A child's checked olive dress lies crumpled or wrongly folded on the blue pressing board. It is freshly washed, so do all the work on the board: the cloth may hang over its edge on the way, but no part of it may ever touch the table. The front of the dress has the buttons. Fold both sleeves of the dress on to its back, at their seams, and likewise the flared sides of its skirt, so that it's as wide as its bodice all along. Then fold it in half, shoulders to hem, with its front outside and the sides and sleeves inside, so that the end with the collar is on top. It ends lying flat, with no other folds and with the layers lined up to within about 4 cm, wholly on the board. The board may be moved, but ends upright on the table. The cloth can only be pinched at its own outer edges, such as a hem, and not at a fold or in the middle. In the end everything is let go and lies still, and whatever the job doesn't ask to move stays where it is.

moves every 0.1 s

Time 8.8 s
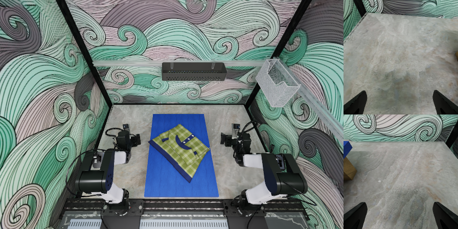C549 R594702382499542591600500501093 L433709381489554583599500513093

R500488500 L500485500
R500476500 L500471500
R500460501 L500452501
R500448504 L500438504
R500445504 L500437501
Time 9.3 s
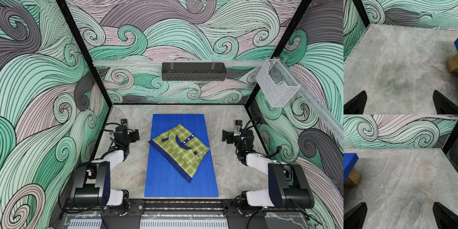C549 R594691382499540592600500501093 L433694382489551585599499513093

R499450500 L500442496
R496466496496498499486 L504461493495509501486
R492478492495497499486 L509477492495517502486
R489491490494495498479 L513493492495524503478
R485495491494494497486 L517498493497527504485
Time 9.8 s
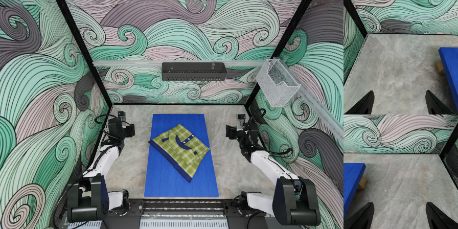C549 R593681380498544590600500502070 L434682381499554584600501501069

R482490492497493497481 L522492497500530504481
R480486493499492497488 L525487499503532503488
R478483491500493497486 L530485500504532503486
R476483490501493497492 L533488500504532503492
R472484487501493497491 L538491499503533503492
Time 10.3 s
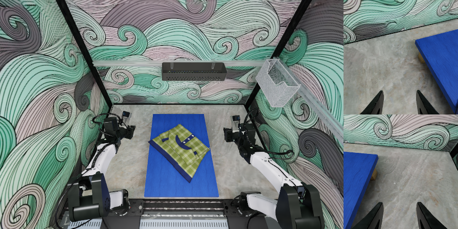C549 R584681376490548587599498512046 L442680381525555580594504467045

R471485486500494497495 L540492498503532503495
R469488483500495497500 L544492497503532502500
R468491481499496497500 L547492496503532502500
R468491480500498497500 L553492495503533502500
R468493480499499498500 L553493494503532502500
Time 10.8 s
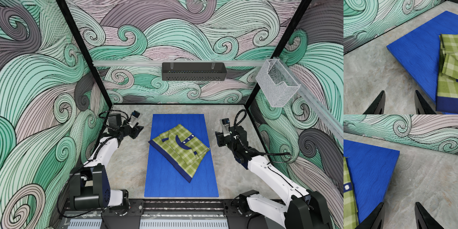C549 R569679368482550585597493524042 L457680381550555567577508436042

R469495479499500498500 L553493493503532502500
R471495480499500498500 L552494492502531501500
R471492480499501499500 L551494492502531501500
R471489481500501499500 L551494491502531501500
R470487482500501500500 L550495491501531501500
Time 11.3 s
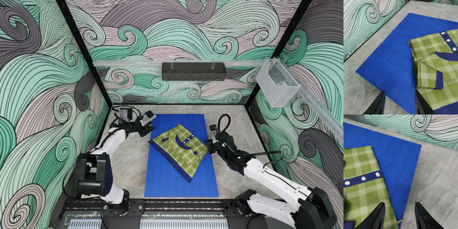C549 R553681359477555581594491533042 L476679381569556546548511413042

R470487483500501500500 L549496490501531501500
R473491485500501499500 L545497489501531501500
R475494486499501499500 L542499487500530501500
R479495488499501499500 L537500486500530500500
R480494490499501499500 L534501485499531500500
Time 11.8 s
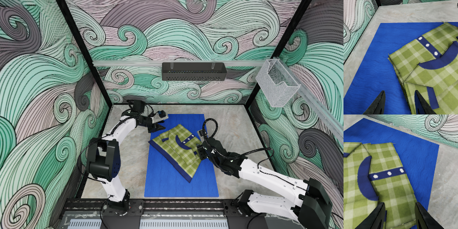C549 R540681351474558578592489539042 L492680382578559521515515402042

R488493495 L523500485498523499500
R490494496501501500500 L520501484498523499500
R491495497501500500500 L518502482497524499500
R491494497 L517500486497520499500
R490495498500499500500 L516503485496521499500
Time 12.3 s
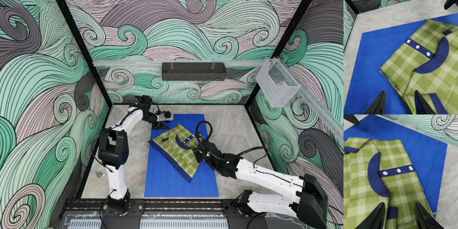C549 R536683348473559576590488542042 L499681382579562502489517402042

R491495499500500500500 L513503482495520499500
R491494499500499500500 L513501484496520498500
R491495498 L512502483495520498500
R491494498500499500500 L511502481494519499500
R490495497500498500500 L511501482494519499500
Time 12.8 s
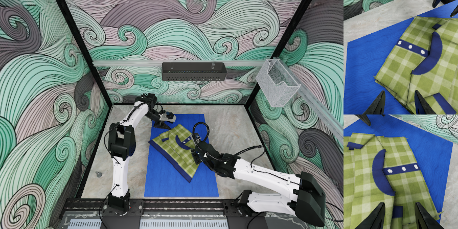C549 R534684347472561574589487544042 L503683382576564486468518407042

R490494498 L510501481494516499500
R493493499 L507500481493511498500
R494492500 L504499481493507498500
R496491502 L502497484493504498500
R496491502 L503497488494503498500
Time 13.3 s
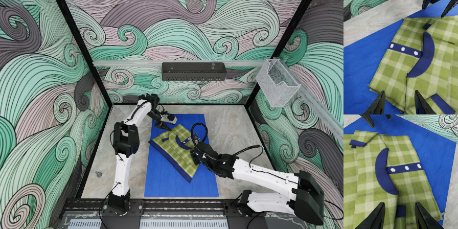C549 R533685346472562573588486546042 L504684380574564478458518411042

R496491502 L504497490494502498500
R496491501 L504497491494501498500
R497492501 L504498492494501498500
R499496501 L503498493495501498500
L502498496497500498500
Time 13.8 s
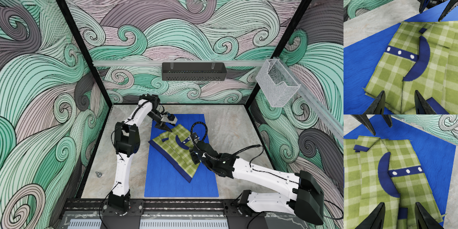C549 R531682346470561574588487546042 L505684378574562474457514411042

L501498498
hold
hold
hold
hold
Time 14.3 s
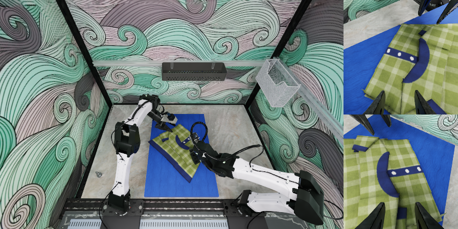C549 R532683347471561574588487545042 L505683378575561473457514411042

R498507500 L499510500
R497514499 L499517500
R497514499 L499515501
R499519499 L500511504504500500500
R501521499 L500508506505500500500
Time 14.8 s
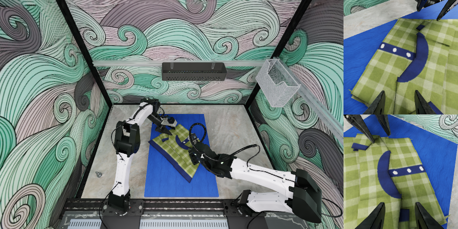C549 R531685347471561574588487545042 L505690376574560471457510410042

R501522499 L500510505505500500500
R501520499 L500510505505500500500
R500515499 L500507505505500500500
R501514499 L500505505505500500500
R501514499 L500504505504500500500
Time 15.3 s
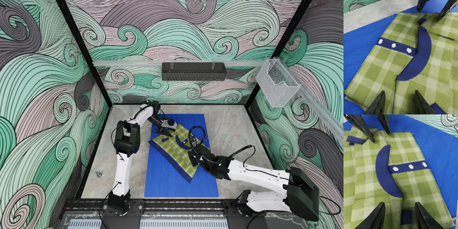C549 R531690347471561574588487545042 L505694376574560471457510410042

R502516498 L500505504504500500500
R501516498 L499508505504500501500
R502513498500499500460 L499508505504500501460
R502510498500499500460 L498507505505500502460
R502508498500499500481 L497507506505500504481
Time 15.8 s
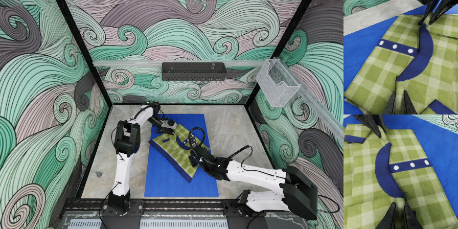C549 R531693347471560574589487545011 L506695376576558471458511410011

R502508497500499499490 L496506504504500504490
R502508497500499499490 L496505504504500504490
R502507497499499499490 L496505504504500504490
R502506497 L496505504504500504490
R502505497 L496505504504500504490
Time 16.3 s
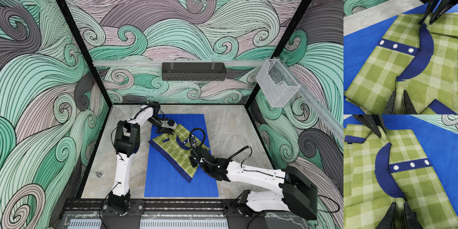C549 R531693347471559575589488544011 L506695377576559473458513410011

R502505497 L497505503503500503490
R502505497 L497504501
R502505497 L498504500
R502505497 L498504499
R502504497 L498503498
